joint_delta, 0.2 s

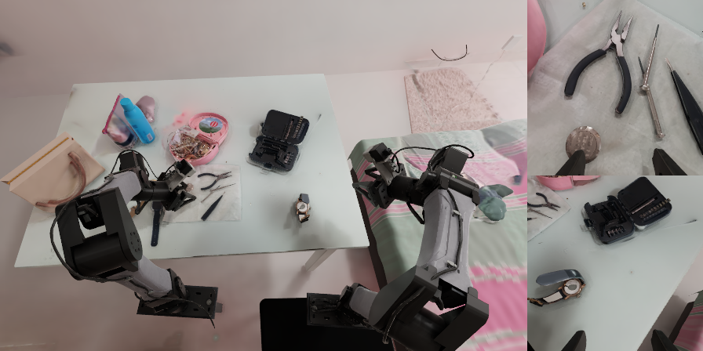R joints -28 80 66 -59 -47 -68, 308 -249 192, 51 56 -65, 74 -68 -1, 54. L joints 23 98 51 -34 40 68, 312 254 33, 35 -53 -77, -76 -64 10, 55. Camera -25 -6 827, 46 3 -89, 6 -100 0

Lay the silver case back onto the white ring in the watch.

R500500500500500500501 L508505522545526509501
